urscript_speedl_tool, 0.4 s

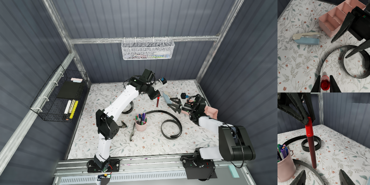R 214 668 472, -87 10 49, 49 1 87, 52. L 125 603 487, 66 72 24, 35 -1 -94, 14. Camera 871, -1 76 64, 100 2 0

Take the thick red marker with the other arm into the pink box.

speedl(in_tool([-0.001, 0.001, -0.002, -0.01, 0.00, 0.01]), a=5) # right
rq_move(114) # right
speedl(in_tool([0.001, -0.005, 0.027, -0.04, 0.00, 0.02]), a=5) # left
rq_move(235) # left
